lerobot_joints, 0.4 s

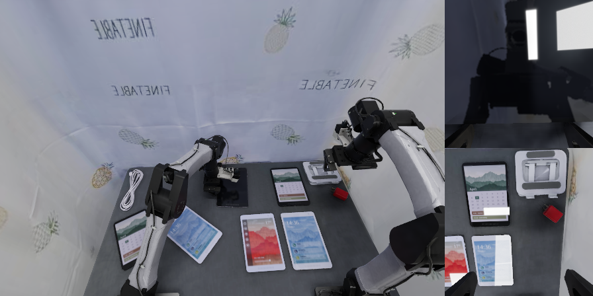R joints -3 94 103 -85 0 -3, 329 -325 248, 22 -1 -97, 0 -100 0, 91. L joints -25 141 119 -66 6 70, 430 96 14, -2 -9 -100, -100 9 1, 92. Camera -76 54 812, 67 0 -74, -3 -100 -3
{"right_j1.pos": -2.8, "right_j2.pos": 93.9, "right_j3.pos": 102.6, "right_j4.pos": -85.0, "right_j5.pos": 0.5, "right_j6.pos": -2.7, "right_grip.pos": 99, "left_j1.pos": -24.6, "left_j2.pos": 140.5, "left_j3.pos": 118.8, "left_j4.pos": -66.2, "left_j5.pos": 5.8, "left_j6.pos": 69.7, "left_grip.pos": 100}

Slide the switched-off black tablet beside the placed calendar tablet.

{"right_j1.pos": -2.8, "right_j2.pos": 93.9, "right_j3.pos": 102.5, "right_j4.pos": -85.0, "right_j5.pos": 0.5, "right_j6.pos": -2.7, "right_grip.pos": 100, "left_j1.pos": -25.2, "left_j2.pos": 141.0, "left_j3.pos": 119.2, "left_j4.pos": -65.9, "left_j5.pos": 5.9, "left_j6.pos": 69.0, "left_grip.pos": 100}
